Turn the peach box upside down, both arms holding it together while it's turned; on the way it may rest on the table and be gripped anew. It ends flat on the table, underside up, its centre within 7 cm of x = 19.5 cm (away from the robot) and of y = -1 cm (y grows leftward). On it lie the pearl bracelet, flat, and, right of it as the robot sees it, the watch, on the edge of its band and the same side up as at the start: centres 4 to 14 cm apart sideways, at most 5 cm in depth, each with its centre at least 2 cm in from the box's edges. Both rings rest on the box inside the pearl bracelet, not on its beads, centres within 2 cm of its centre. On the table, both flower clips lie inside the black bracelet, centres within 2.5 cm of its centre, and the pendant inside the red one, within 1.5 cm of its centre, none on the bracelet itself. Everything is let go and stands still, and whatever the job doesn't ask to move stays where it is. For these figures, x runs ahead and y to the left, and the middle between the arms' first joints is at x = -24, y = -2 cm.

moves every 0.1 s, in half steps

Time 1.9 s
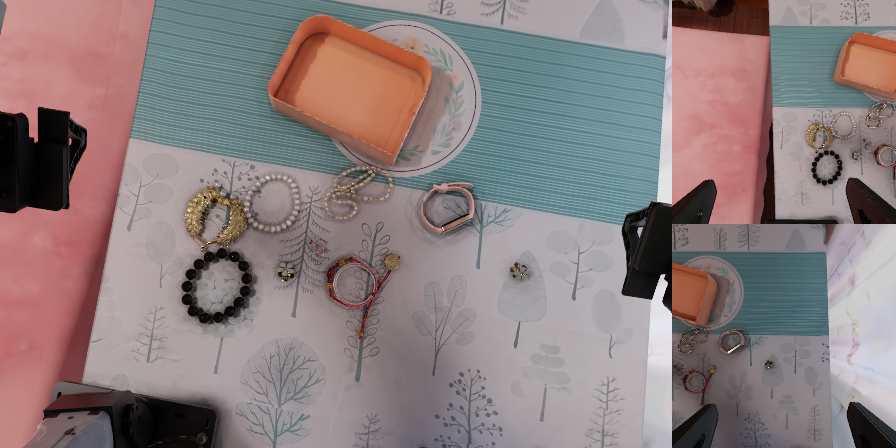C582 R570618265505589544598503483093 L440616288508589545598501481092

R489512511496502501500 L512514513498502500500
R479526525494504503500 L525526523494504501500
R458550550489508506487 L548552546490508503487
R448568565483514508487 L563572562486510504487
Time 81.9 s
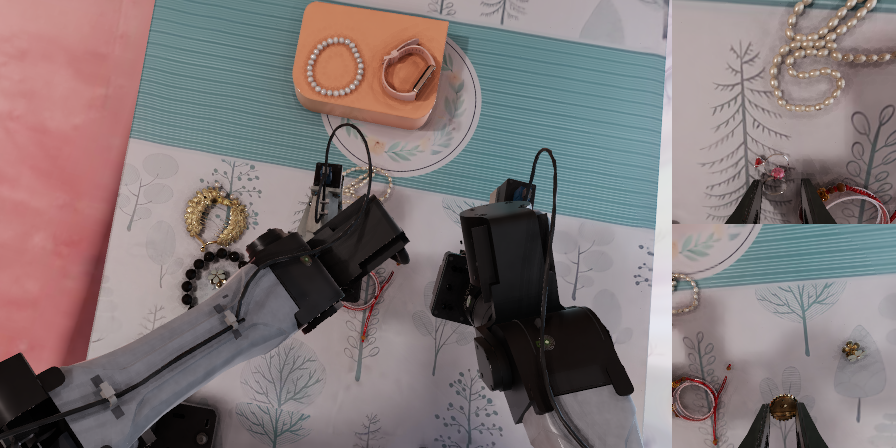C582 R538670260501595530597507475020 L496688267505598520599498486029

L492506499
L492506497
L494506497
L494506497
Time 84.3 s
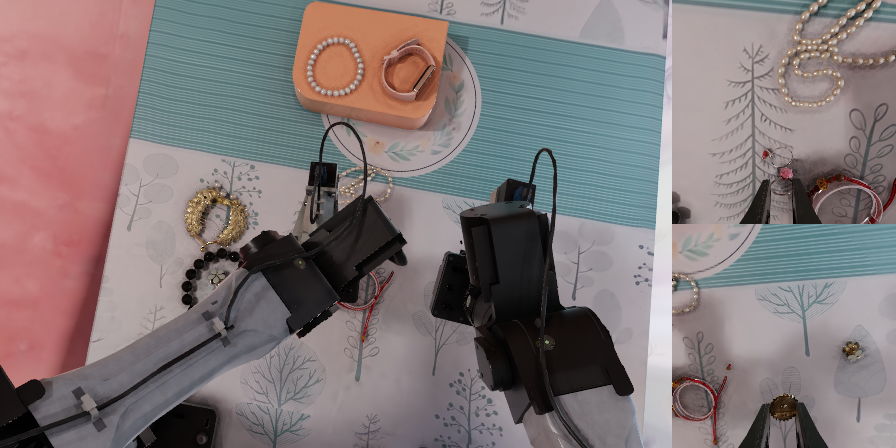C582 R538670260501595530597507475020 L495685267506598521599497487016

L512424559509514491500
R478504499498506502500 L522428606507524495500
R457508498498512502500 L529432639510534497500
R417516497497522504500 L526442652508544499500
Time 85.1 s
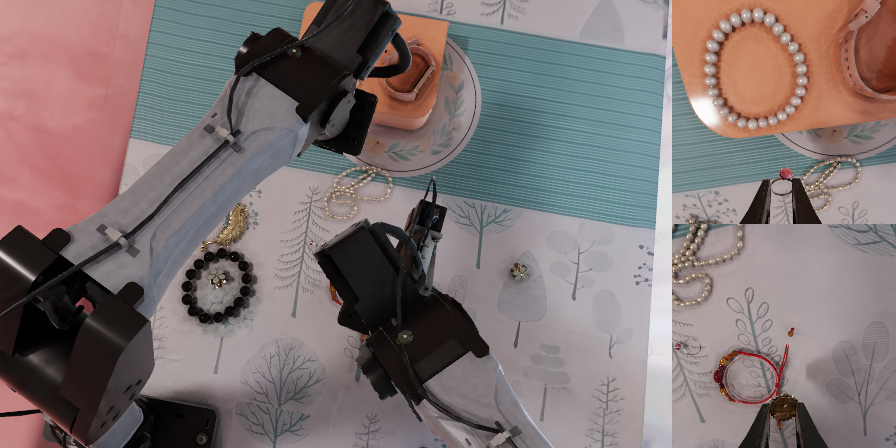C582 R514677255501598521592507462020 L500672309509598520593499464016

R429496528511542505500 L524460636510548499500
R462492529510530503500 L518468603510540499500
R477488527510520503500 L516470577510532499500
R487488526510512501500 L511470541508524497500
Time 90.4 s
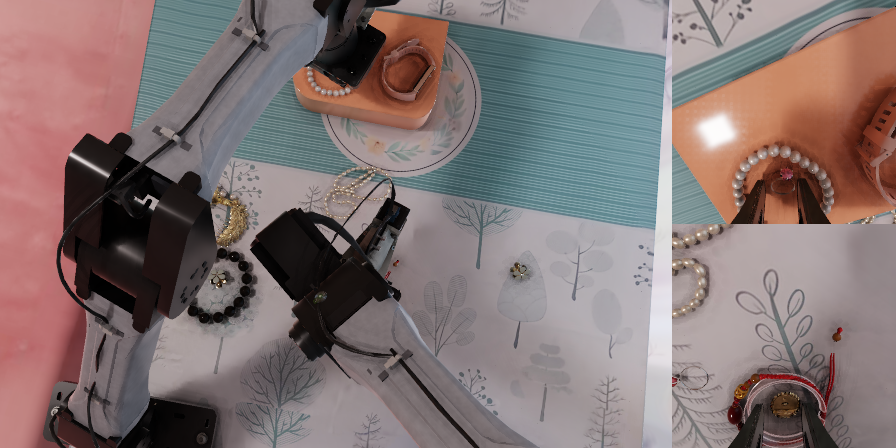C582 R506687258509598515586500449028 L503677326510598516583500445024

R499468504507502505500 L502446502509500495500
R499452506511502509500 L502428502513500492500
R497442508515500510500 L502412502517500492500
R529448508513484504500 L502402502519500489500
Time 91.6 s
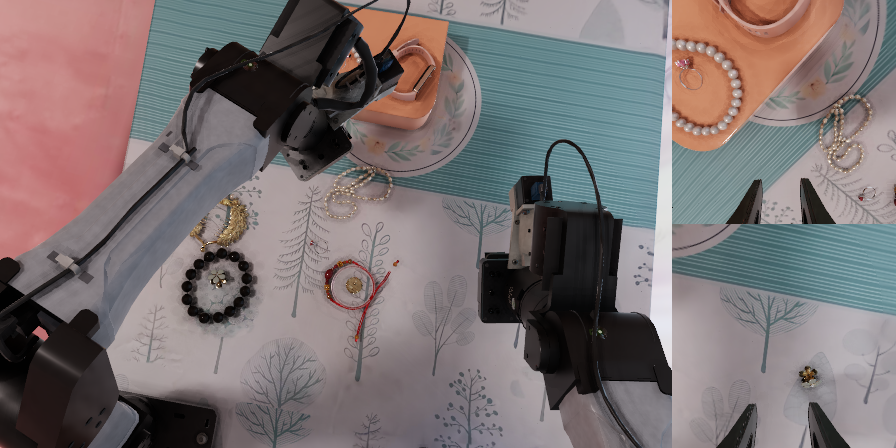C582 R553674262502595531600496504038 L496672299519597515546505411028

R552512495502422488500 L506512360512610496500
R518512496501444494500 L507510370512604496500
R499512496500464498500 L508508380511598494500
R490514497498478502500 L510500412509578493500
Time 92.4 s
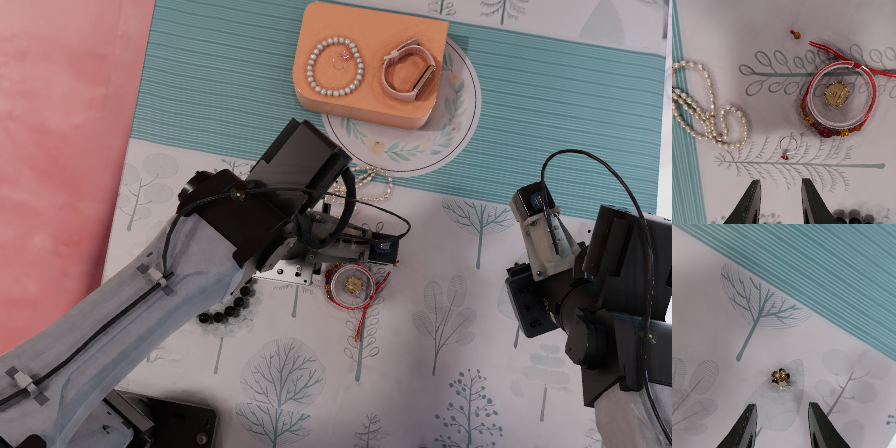C582 R557674262497594533594492533038 L494679272522597503482507402030

R497512494 L518480496505510491500
R499508496 L516480496503508492500
R500504498 L516480496503508492500
L514484498503506492500
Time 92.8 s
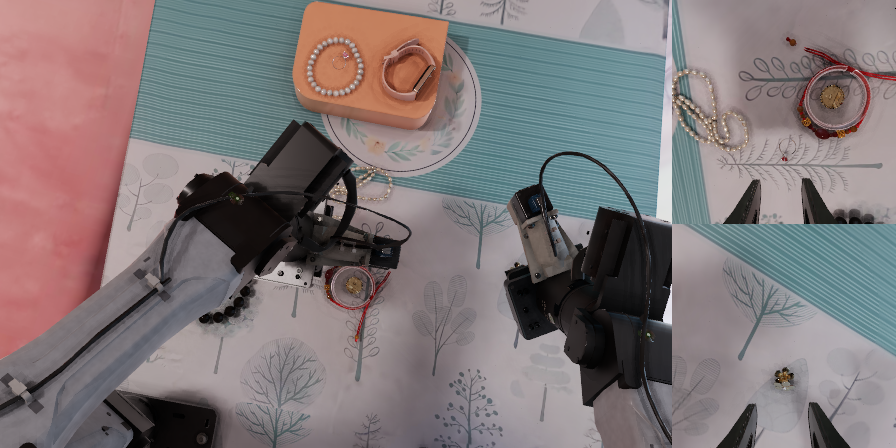C582 R557675262496595532594493533038 L495677271524597503479509403030

L510488499501504494500
L506492501
L504496501
L502496502
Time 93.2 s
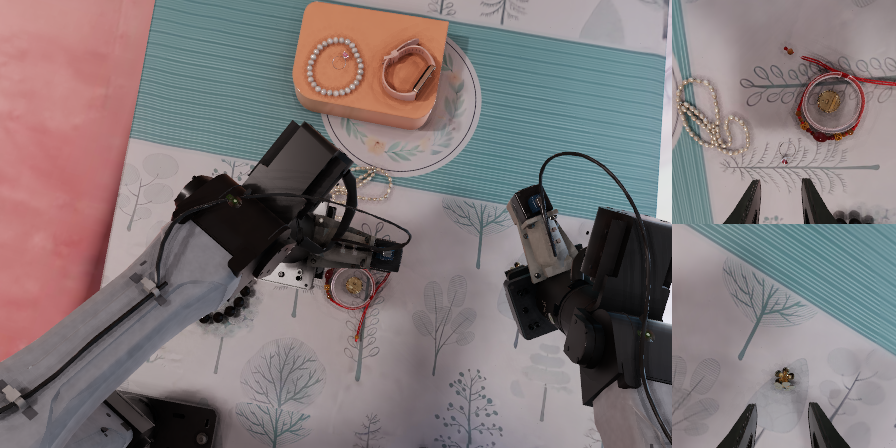C582 R557675262495595532594493533038 L495677271526596503478509403030

L502498502
L503498504
L503498504
L503498504
L503498504
L503498504
L503498504
L503498504
R503516504494500499500 L500514502501508504505
R507534505488502500500 L500530502499516506505
R506548503484502500500 L498550500493516511500
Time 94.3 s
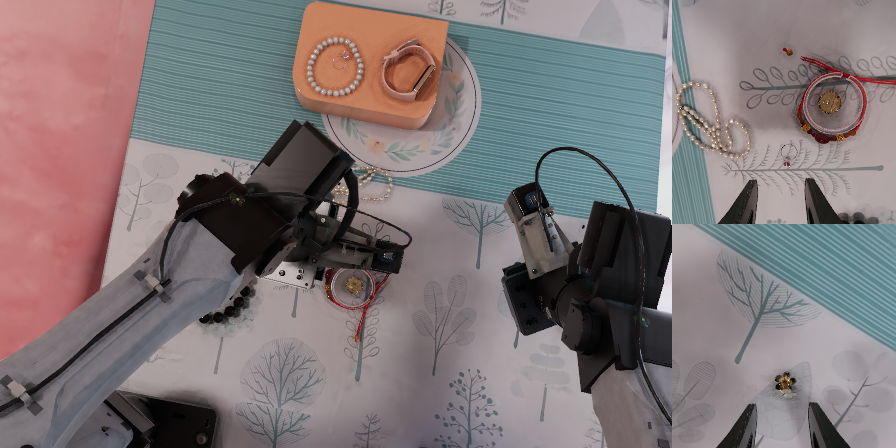C582 R557679262495596528594496533038 L496678271526597502474509404034

R506550503484502500500 L496562499490512513500
R506542501486502500500 L496556499489506511500
R506534497488502500500 L498546500493504509500
R506522499492502499500 L498534500495502507500
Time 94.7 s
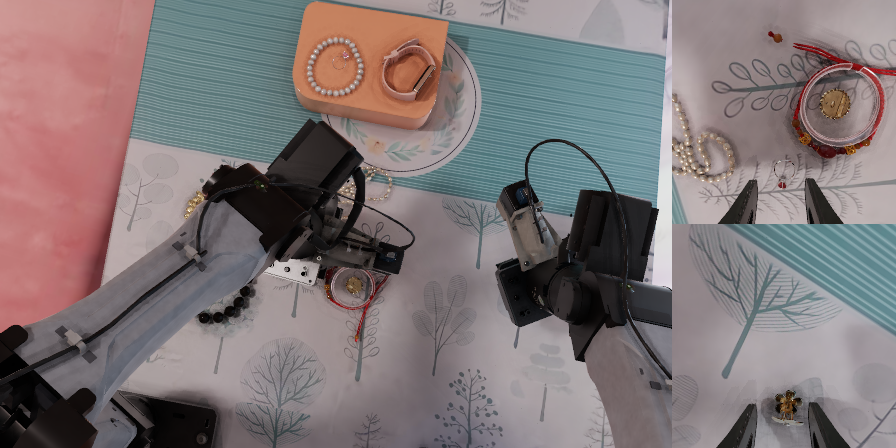C582 R557686262493598520594500533038 L496685271521598497471503404034

R506514501 L498528500495502507500
R504506501 L496520499497502504500
R504502501 L498516500
R504502501 L498512500
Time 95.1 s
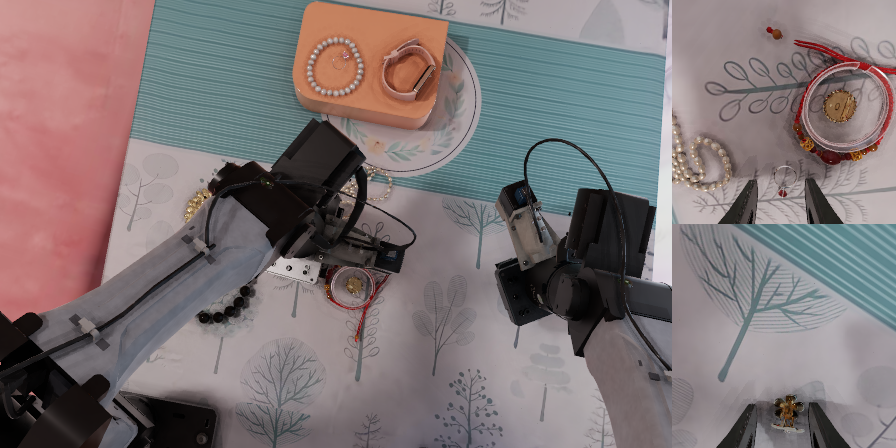C582 R557687262492598519594501533038 L496687271520598496471502404034

R504502501 L496512499
R504502501 L496512499
R504502501 L496512499
R504502501 L496512499
R504502501 L496508499
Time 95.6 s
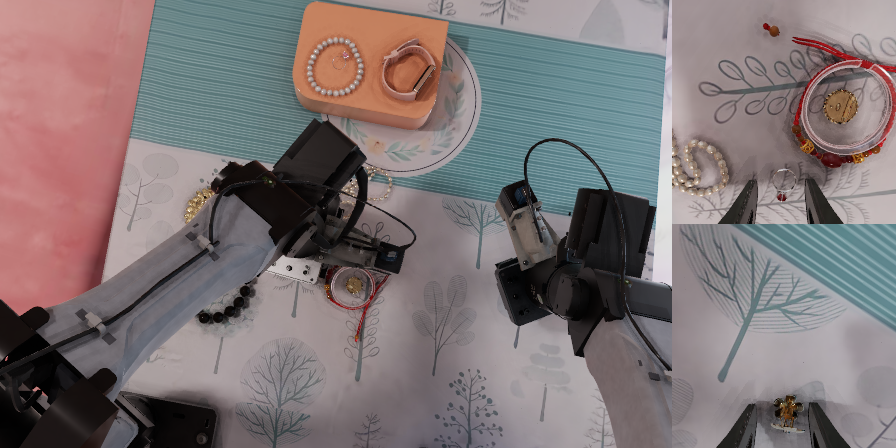C582 R557687262492598519594501533038 L496688271520598495470501405034

L498504498
L498504498
L498504498
L498502498
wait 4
R502502502498500498494 L498502500500498502494
R502502502498500498494 L498502500500498502494
R504502501498500498489 L498500500500498502489
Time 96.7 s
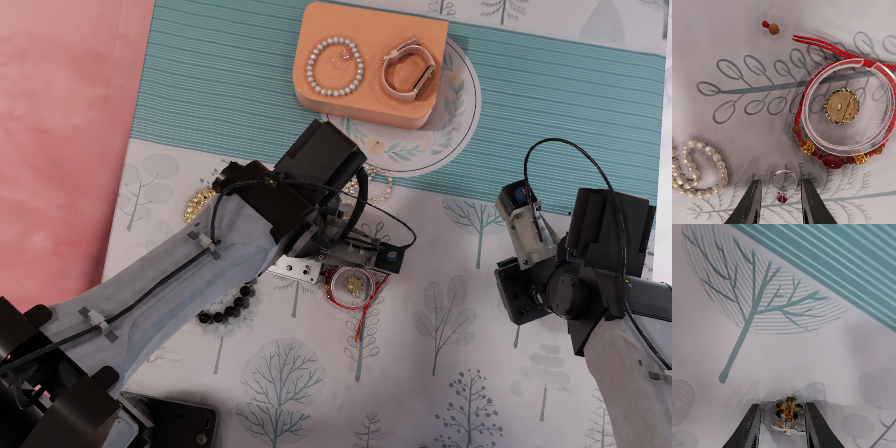C582 R557687262492598519594501533031 L496688271519598495470501405027

R504502499498500498489 L498500498500500500489
R504502499498500498489 L498500498498500500489
R504502497497500496489 L498500498498500500490
R504502497497500496489 L498500498498498500491
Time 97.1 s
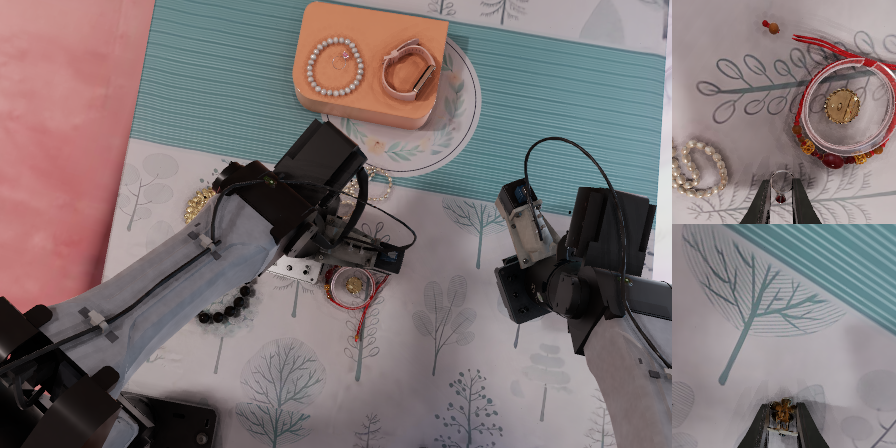C582 R557687263492598520594501533021 L496688271519598495470501405016

R506502497497500496489 L498500500498498500492
R506502497497500496494 L500500500500500500495
R506502497497500496494 L500500500500500500504
R506502497497500496494
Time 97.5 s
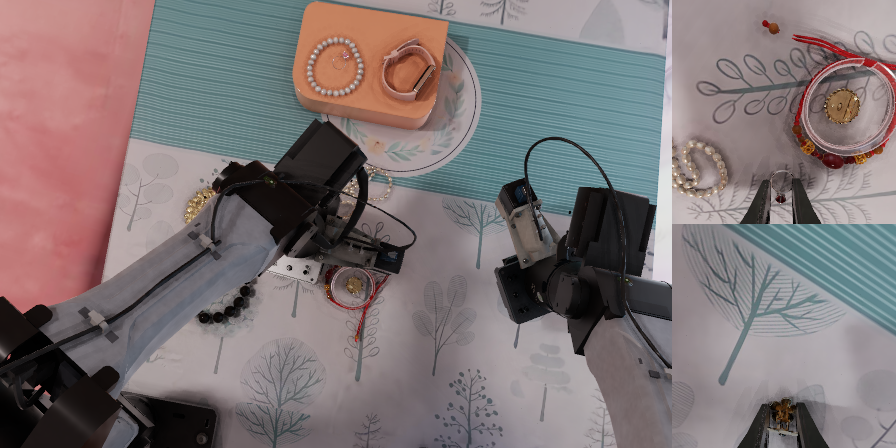C582 R557687263492598520594501533021 L496688271519598495470501405016

R506502497497500496504
R506502497
R506502497
R506488499501500496500 L502484502502500498500
R506472503505500495500 L504468503505500495500
R506456503511500494500 L505450505509500491500
R507440505517500492500 L507434509514500486500
R501426506521500493500 L513426537514480486500
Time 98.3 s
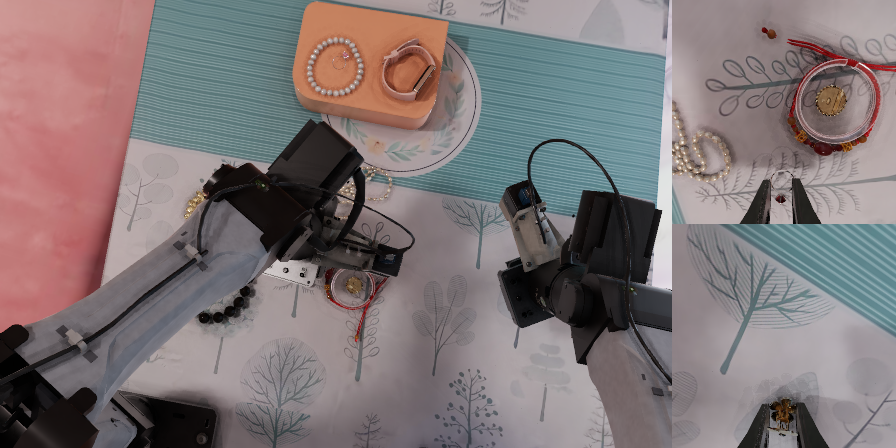C582 R558684262495597522595498533021 L495684271521598497470504405016

R498424500520500495500 L514426561509460489500
R498434498518500498500 L517434597505430491500
R498440502520500497500 L512442623501410494500
R497454506516500500500 L508458632496396497500
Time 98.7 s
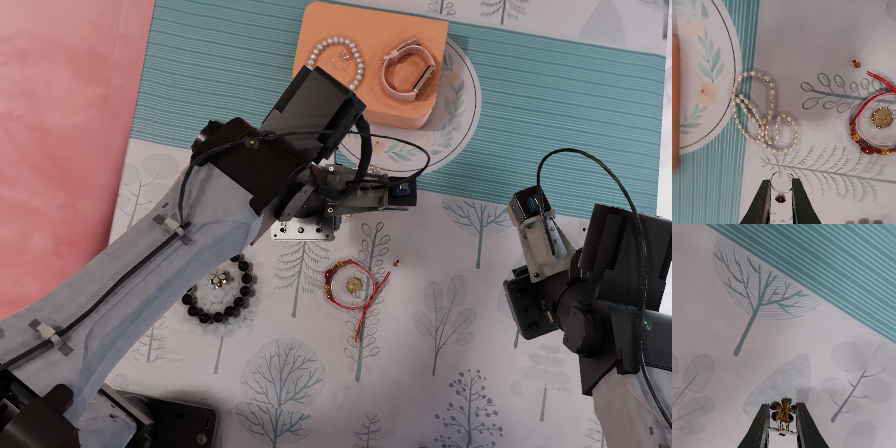C582 R558677261497596528594494532021 L499674285524597507502506400016

R497466506510498501500 L504464633494390497500
R497476504506498501500 L504464635496386497500
R497476504506498501500 L504462635497384496500
R497476506508498501500 L501468629499388496500
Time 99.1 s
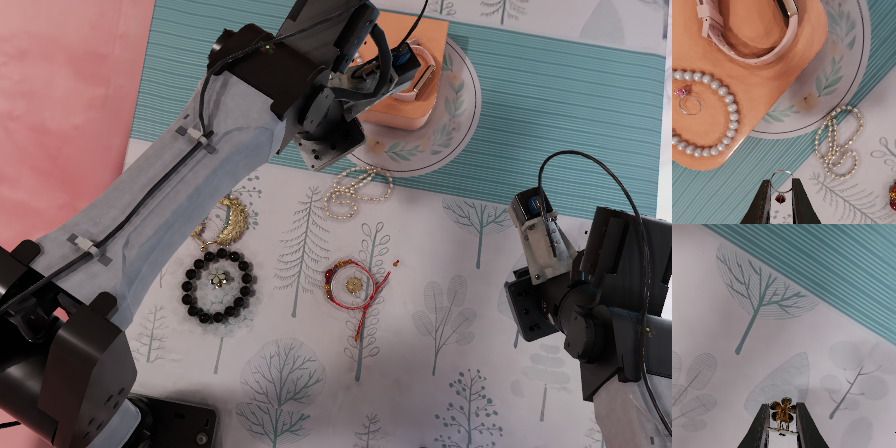C582 R558676260497596529594494532021 L500670303520597514547503412016

R497476506508498501500 L498476623499392494500
R497476510508498501500 L495484598501412496500
R497482508506498501500 L492488574502432498500
R497488508 L492488543502456500500
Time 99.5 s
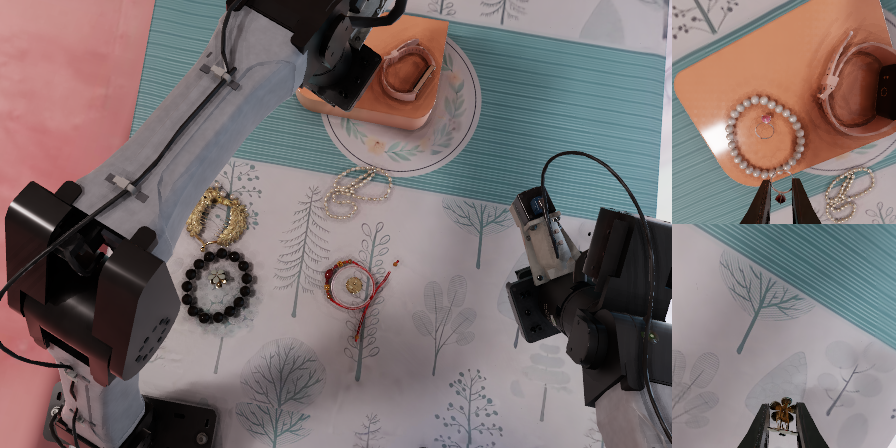C582 R558674261497595530594493532021 L502668319514597519582500443016

R497492506 L492488527504474499500
R499494504 L490490517504484499500
L490492513504490501500
L490492513504492501500
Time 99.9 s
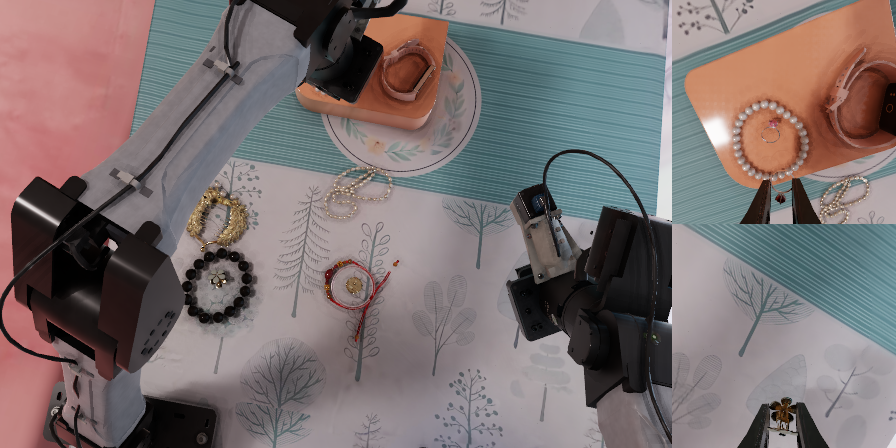C582 R557673261496595532594493532021 L502668320513597520586499448016

L490492513504494501500
L494492513
L497494508
L499498504
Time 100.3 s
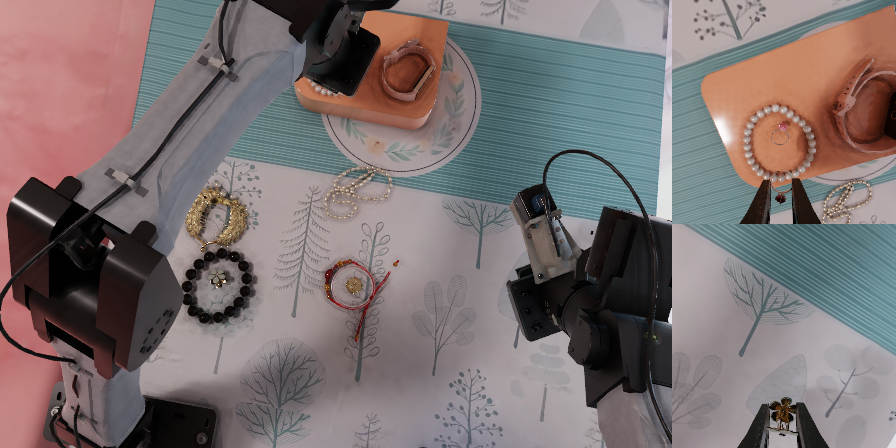C582 R557673261496595532594493533021 L501667322512597522587500450016

hold
hold
hold
L497520496497502504500
L495536495493502507500
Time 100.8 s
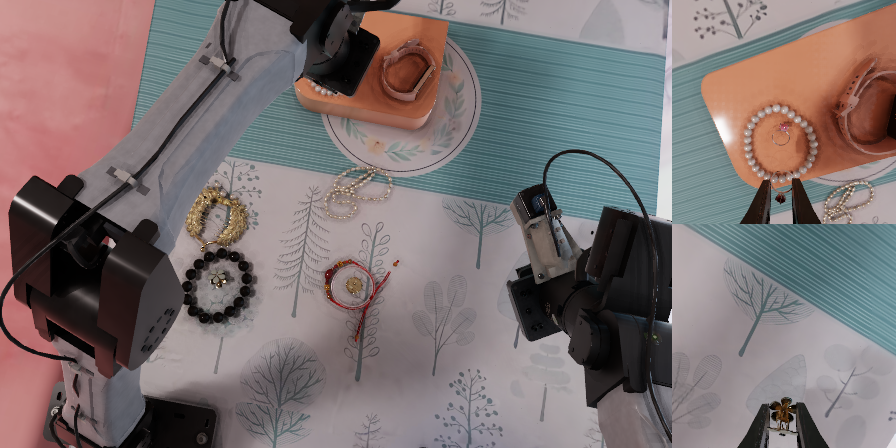C582 R557673261496595532594493533021 L501667322512597522587501451016

L495546495491502507500
L497550494489502508500
L497546496491502505500
L500542498493502505500
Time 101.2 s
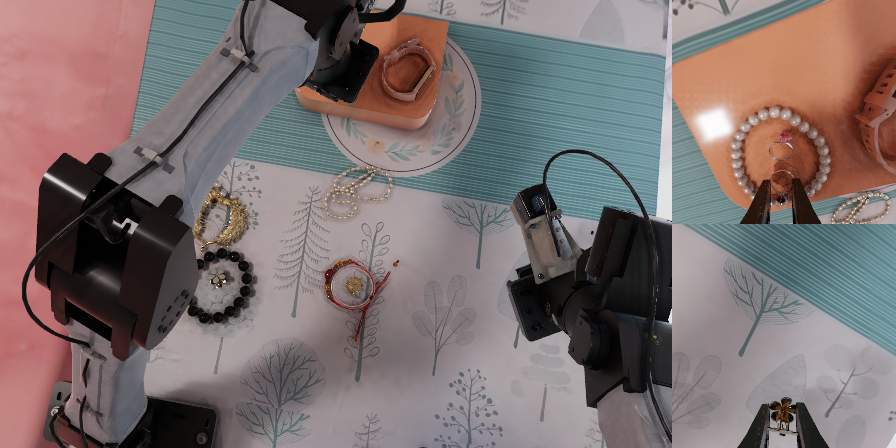C582 R557673261496595532594493533021 L500676321508598516587501451016

L500518498
L500500500500502500500
hold
hold
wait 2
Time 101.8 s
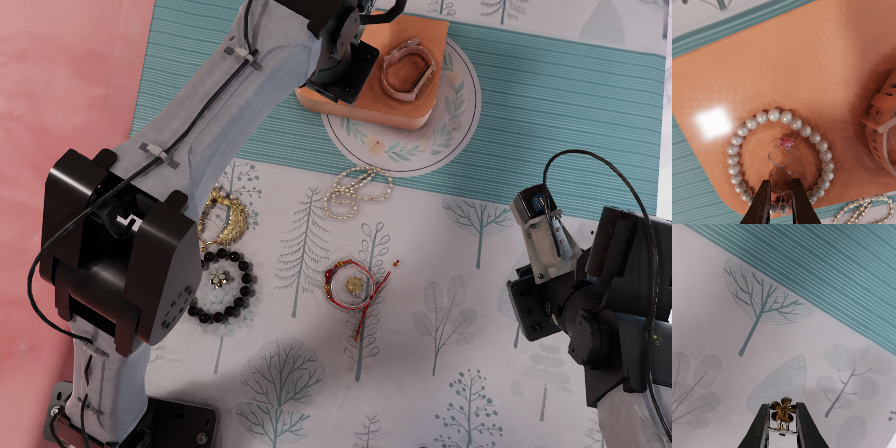C582 R557673261496595532594493533021 L500677321507598516587501451016

R480502499 L500500498500502500514
R459502497 L500500498500502500507
R420504492496502503500
R395510486494506503500
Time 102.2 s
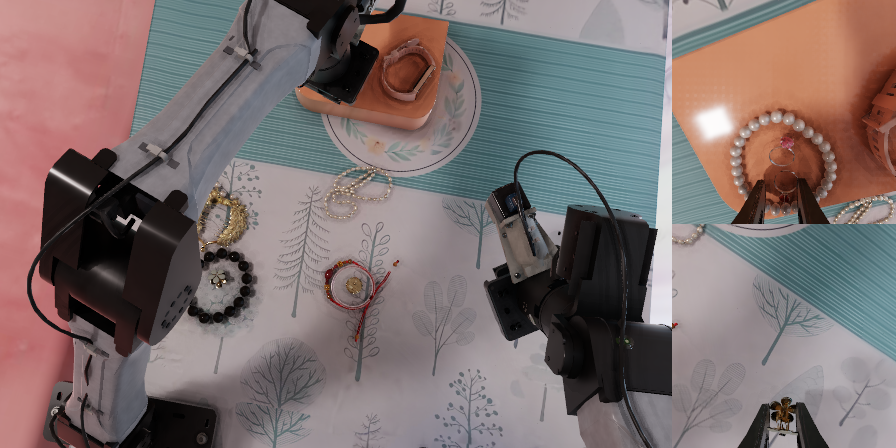C582 R551672262494594533593493536021 L500677321507598516587502451023

R376516480490510503500 L502476498504502497500
R372520477490516503500 L502450500509500495500
R370522477488520502500 L502432500513500492500
R371522483488524502500 L504414501517500490500
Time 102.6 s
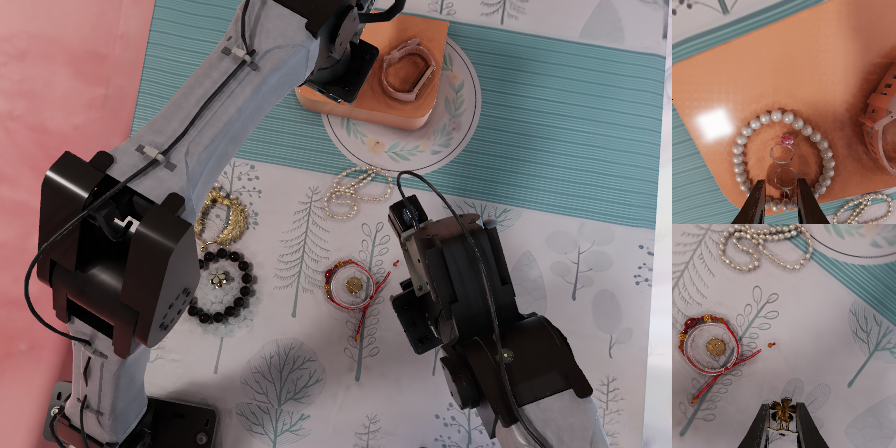C582 R523673259488595528591499542020 L500674322508598517587502450023

R370516491492524501500 L502406500519500489500
R368514493494524501500 L502412500517500490500
R366514496496524501500 L468430484511496492500
R364514496498522500500 L436444472509490495500
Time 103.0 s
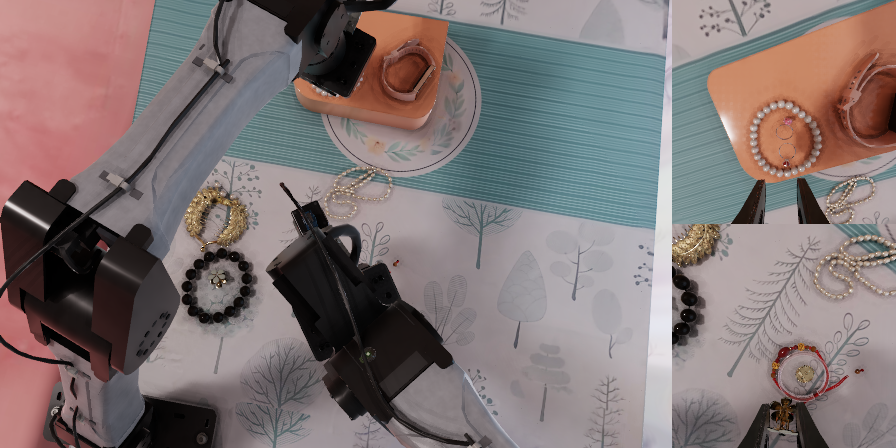C582 R502674257487596524591502541020 L500666321511597522587501450023

R364514496498520500500 L391464454505482495507
R364516496498518500500 L366482445505478495507
R376518494498516500500 L361496440504478497508
R386520493498516498500 L369502441504482497505
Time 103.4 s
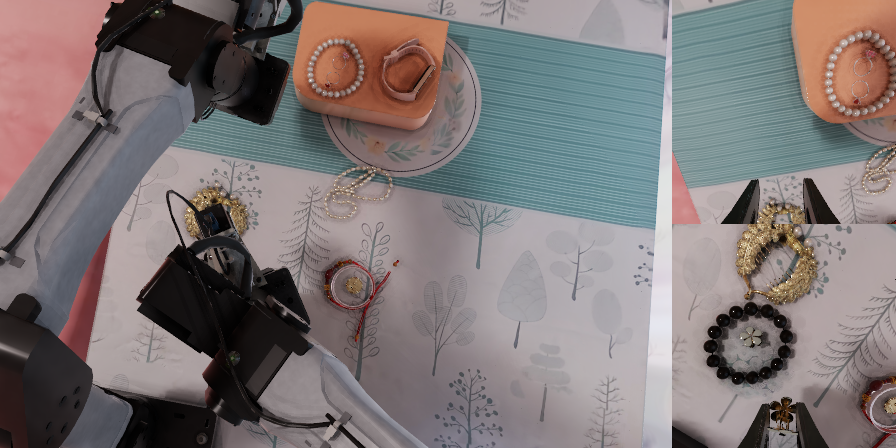C582 R474674255484596522592507538020 L475664312508597525593502464033

R419520495497514496500 L405500452504488497500
R441520498499512496500 L433498465504492497500
R476520499501510494500 L471494480
R492520499501508494500 L492494487
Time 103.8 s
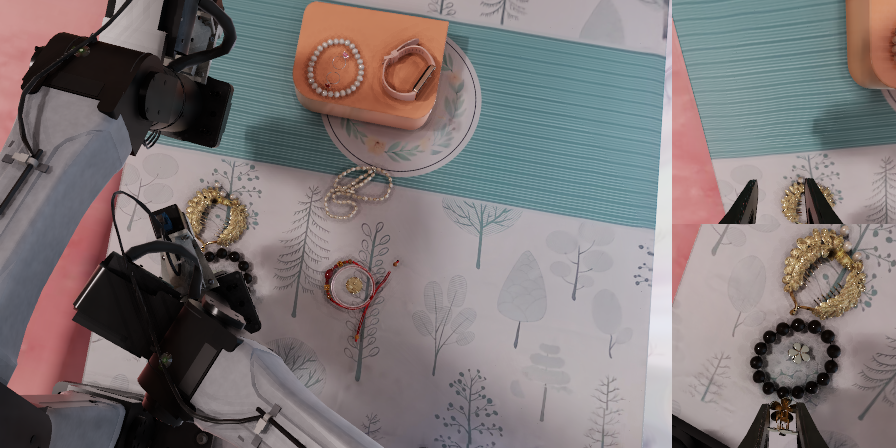C582 R464674255483596521594509534020 L463665308505597525595503470034

R502520500503506492500 L505492491503504496500
R504520499503504492500 L505490493503502496500
R504520499503504492500 L505490493503502496500
R504522499503502492500 L505490493503502496500
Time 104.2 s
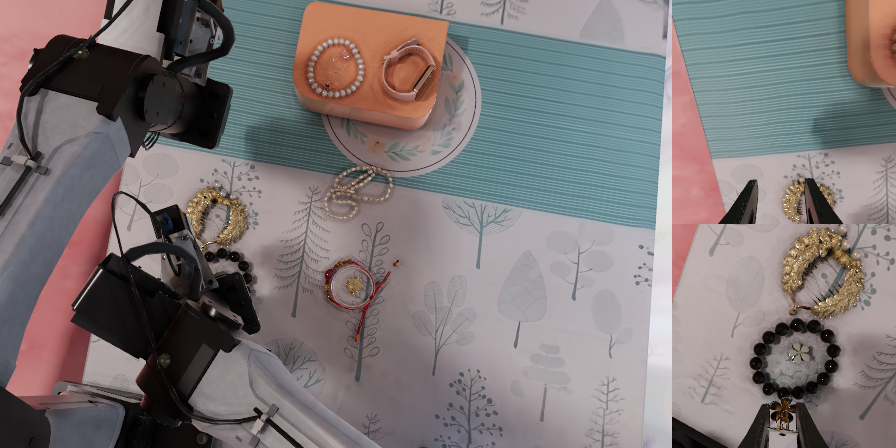C582 R464674255484596522594508533020 L463665308505596526595503469034

R502518500501502494500 L505490493503502496500
R502512500 L505494495
R502506500 L504498497
hold
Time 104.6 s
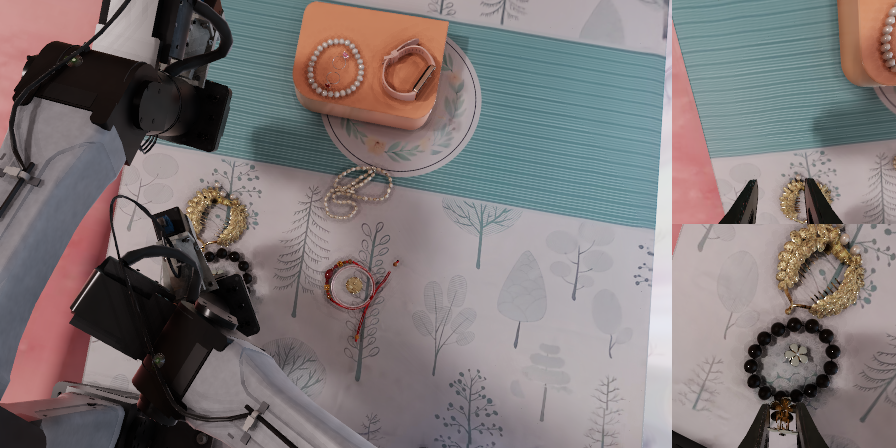C582 R464676255487597522595506532020 L463664307507596527595502468034

hold
hold
R502520502499500494500
R503538506499500490500
R503552504498500488500
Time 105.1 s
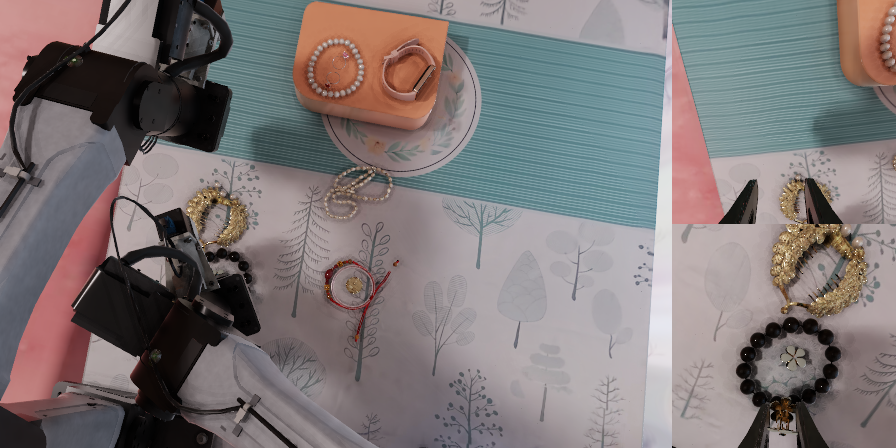C582 R465680255490597521595502532020 L463664307507596527595502468034

R499552504497498490500
R498544502497498492500
R500542502497498494500
R498520502
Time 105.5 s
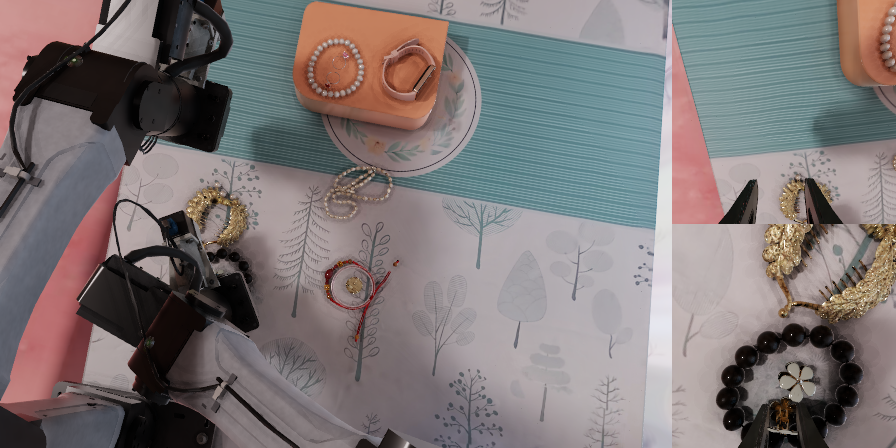C582 R465687255494598520595499532020 L463664307507596527595502468034

R500502502
hold
hold
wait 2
R502500500500500500514
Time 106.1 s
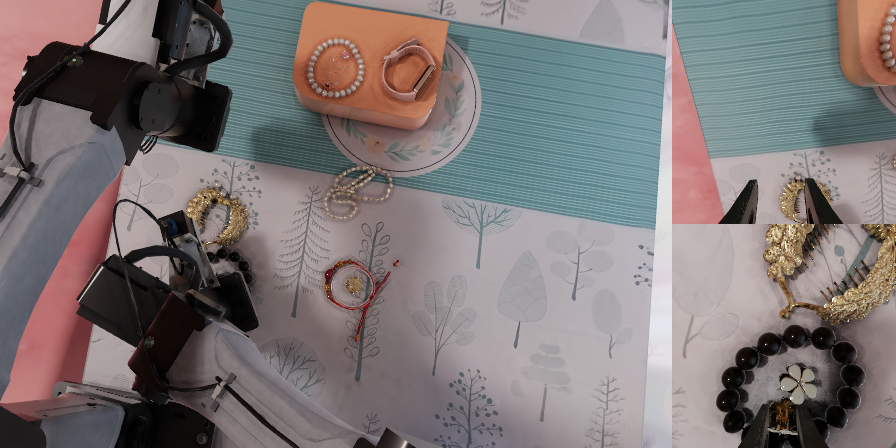C582 R465687255494598520595499532022 L463664307507596527595502468034

R500500500500500500509
hold
hold
hold
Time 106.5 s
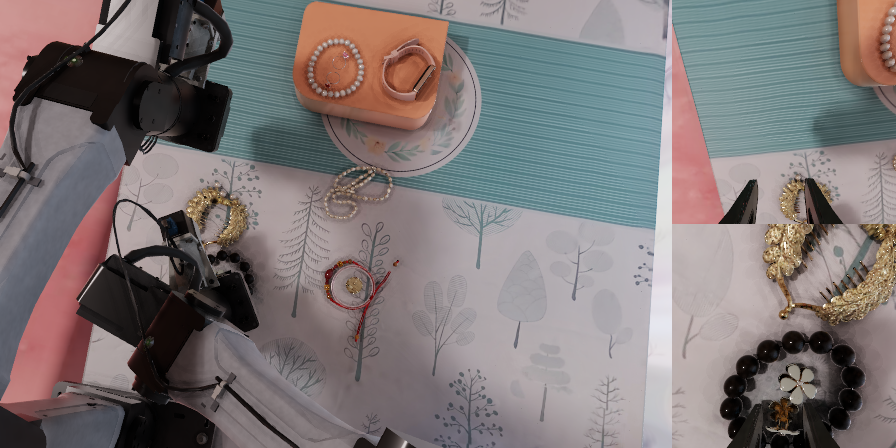C582 R465687256495598520595499532029 L463664307507596527595502468034

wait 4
R498478502503500504500
R496456503505500507500
R494438503506500511500
R491420505510500517500
R487410508513500520500
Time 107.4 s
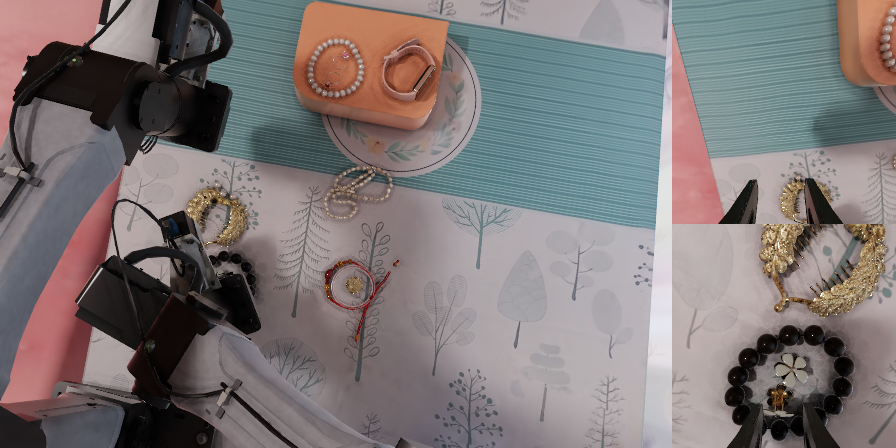C582 R466683255494598521595499532029 L463664307507596527595502468034

R487410508513500520500
R511404492508500515500
R533394475503500510500
R539398473501500510507
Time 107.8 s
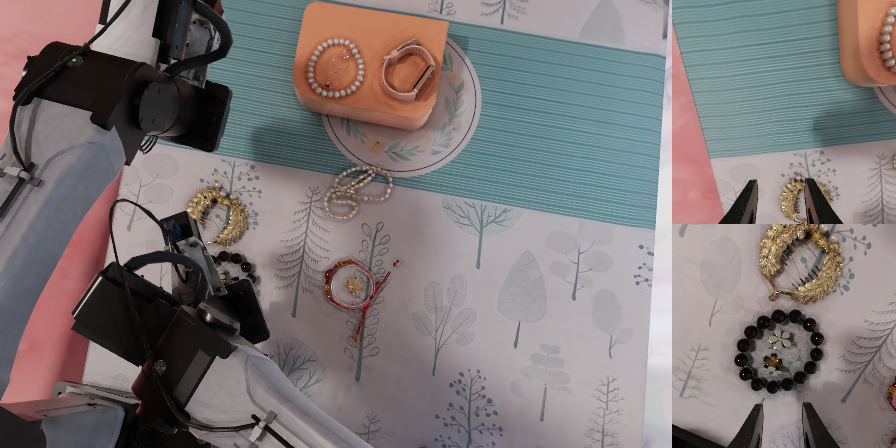C582 R469672253492597522595501532031 L463664307507596527595502468034

R533414475502500512507
R518446483501500510500
R509470489499500508500
R505484491499500506500
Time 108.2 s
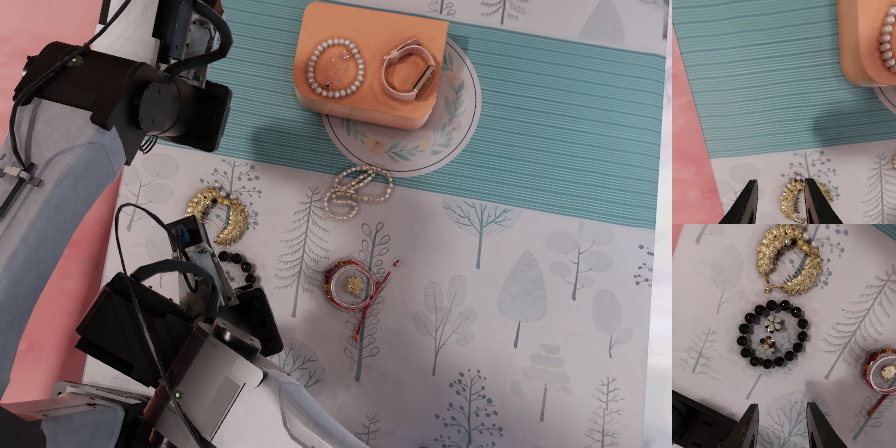C582 R472665251490597523595502532036 L463664307507596527595502468034

R503486492499500506500
R503484494499500506500
R503484494499500506500
R503486494
R503492496
R505500495
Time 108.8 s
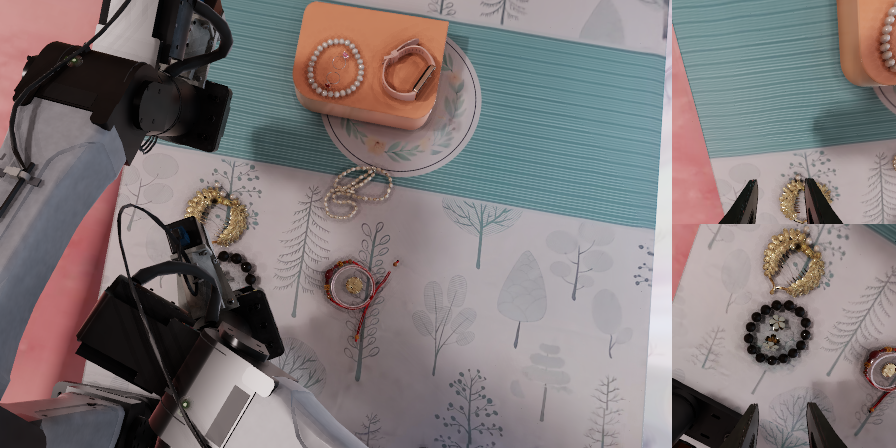C582 R472662250486596523594505532036 L463664307507596527595502468034

R506506497
R506508497
R504506497
R502504500
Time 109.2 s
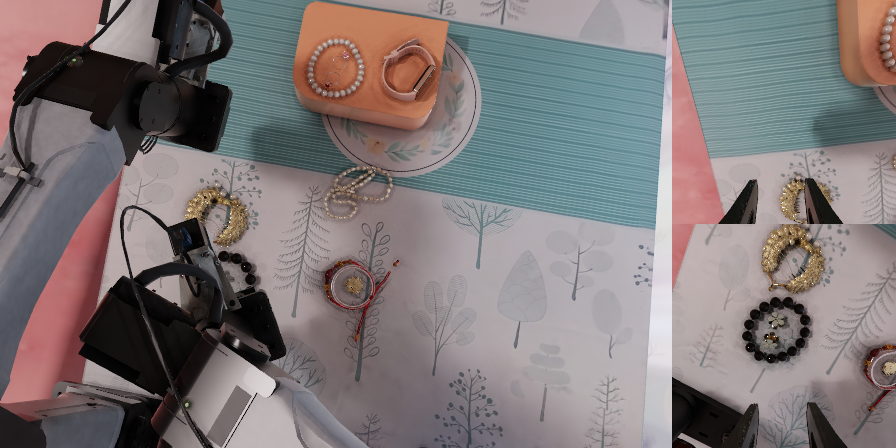C582 R472663250487597522594505532036 L463664307507596527595502468034

R502502500
hold
hold
hold
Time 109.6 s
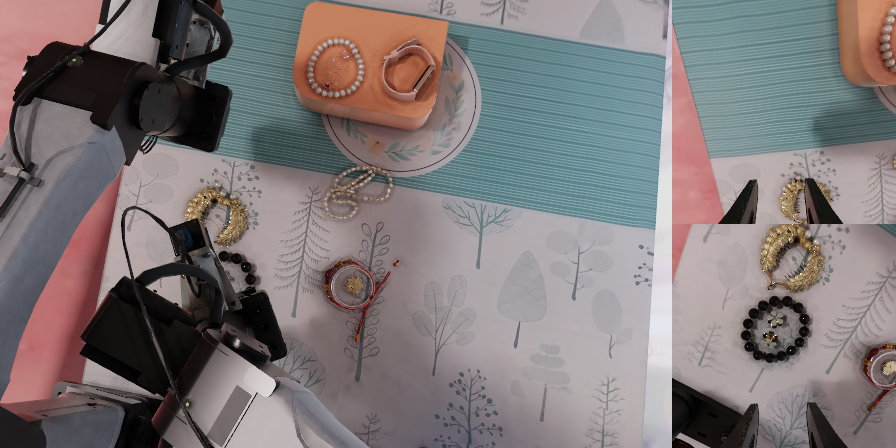C582 R472663250487597522594505532036 L463664307507596527595502468034

hold
hold
hold
hold
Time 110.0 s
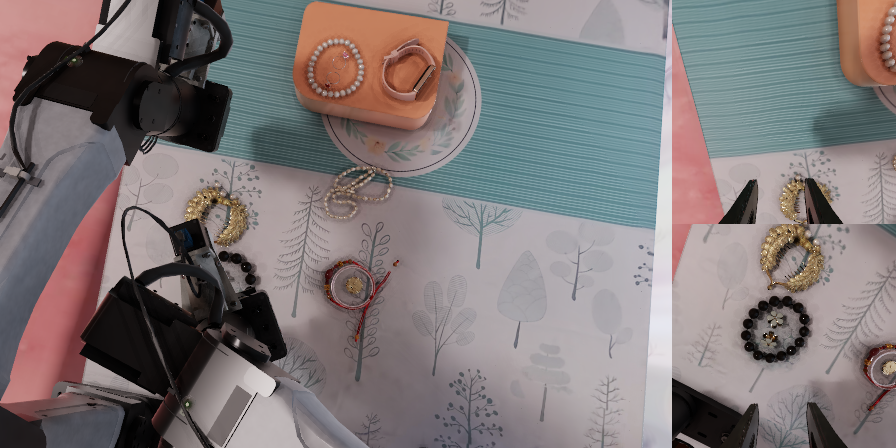C582 R472663250487597522594505532036 L463664307507596527595502468034

hold
hold
hold
hold
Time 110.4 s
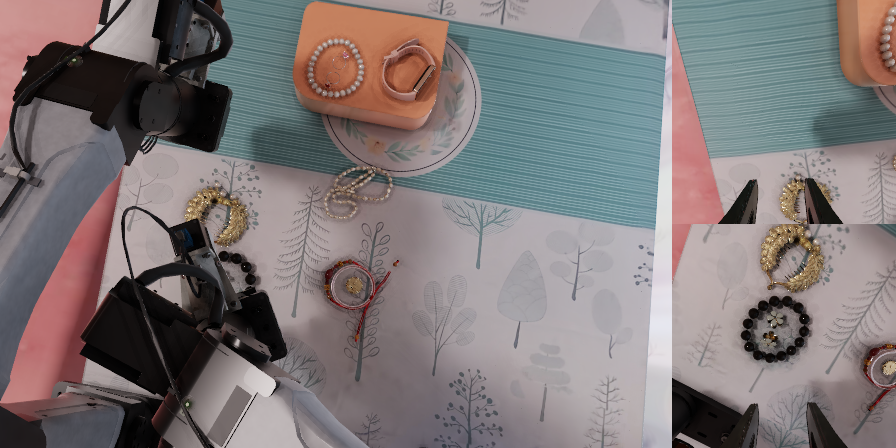C582 R473663250487597522594505532036 L463664307507596527595502468034

hold
hold
hold
hold
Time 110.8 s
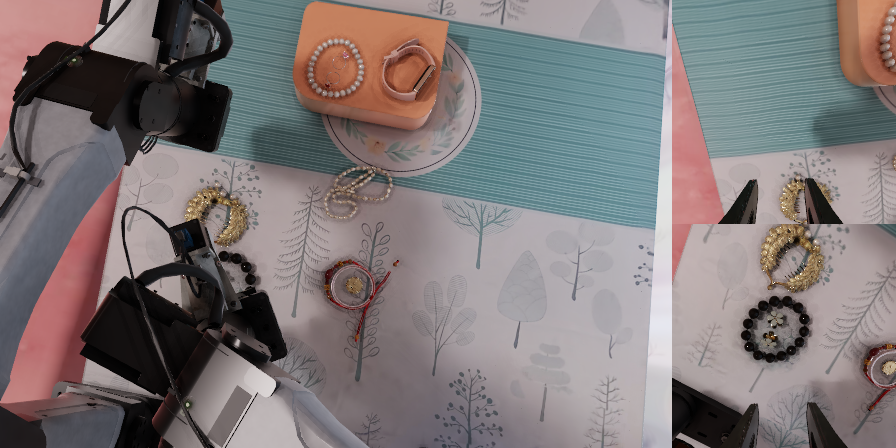C582 R473663250487597522594505532036 L463664307507596527595502468034

done
